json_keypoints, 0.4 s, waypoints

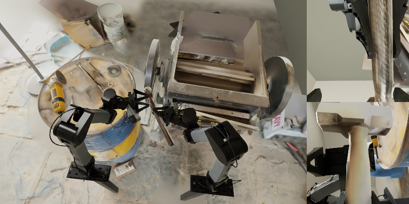R 297 9 170, 28 96 -1, -6 1 -100, 28. L 335 54 201, 21 -98 1, 2 -1 -100, 92. Camera -148 -12 988, 52 3 -85, 10 -99 2
{"right": {"points": [264.2, -106.6, 171.2, 298.8, 8.6, 193.6, 295.8, 8.9, 146.2]}, "left": {"points": [310.3, 171.2, 199.7, 336.7, 53.4, 145.2, 334.3, 54.4, 257.3]}}

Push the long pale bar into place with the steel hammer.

{"right": {"points": [265.3, -106.0, 174.4, 300.9, 8.6, 184.6, 300.0, 8.9, 164.6]}, "left": {"points": [310.3, 190.1, 184.9, 319.9, 71.1, 127.6, 323.4, 70.2, 239.6]}}
